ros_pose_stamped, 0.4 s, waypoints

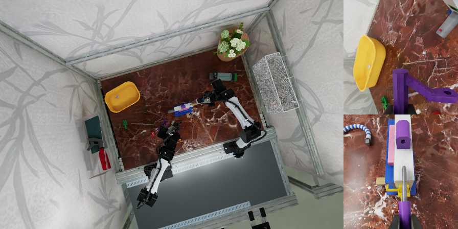R 373 -103 165, 1 71 -70, 100 -2 -1, 12. L 287 184 175, 76 11 -64, -51 -51 -70, 13. Camera 285 116 1378, 5 -1 -100, -27 -96 0
right_pose: {position: {x: 0.3730, y: -0.1031, z: 0.1651}, orientation: {x: -0.659, y: -0.645, z: -0.274, w: 0.274}}
right_gripper: {position: 0.0123}
left_pose: {position: {x: 0.2874, y: 0.1840, z: 0.1755}, orientation: {x: -0.798, y: 0.425, z: -0.343, w: 0.253}}
left_gripper: {position: 0.0133}

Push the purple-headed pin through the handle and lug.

right_pose: {position: {x: 0.3737, y: -0.1018, z: 0.1708}, orientation: {x: -0.655, y: -0.643, z: -0.281, w: 0.280}}
right_gripper: {position: 0.0060}
left_pose: {position: {x: 0.3179, y: 0.1375, z: 0.2169}, orientation: {x: -0.714, y: 0.479, z: -0.403, w: 0.313}}
left_gripper: {position: 0.0000}
